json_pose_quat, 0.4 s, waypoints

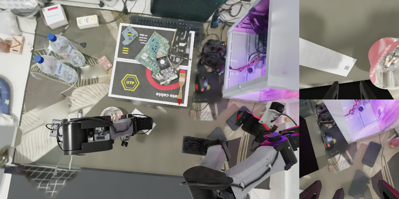R 156 -450 324, 50 -10 -86, -32 -95 -8, 92. L 63 65 100, 1 8 -100, 11 99 8, 35. Camera 105 -25 1028, 10 0 -99, 13 -99 1
{"right": {"position": [0.156, -0.450, 0.324], "rotation": [0.005, 0.951, -0.166, 0.262], "gripper": 0.092}, "left": {"position": [0.063, 0.065, 0.100], "rotation": [0.003, 0.054, 0.998, 0.042], "gripper": 0.035}}

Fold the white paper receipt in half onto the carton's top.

{"right": {"position": [0.136, -0.515, 0.180], "rotation": [0.031, 0.932, -0.266, 0.244]}, "left": {"position": [0.036, -0.061, 0.070], "rotation": [-0.003, 0.200, 0.980, 0.002], "gripper": 0.041}}
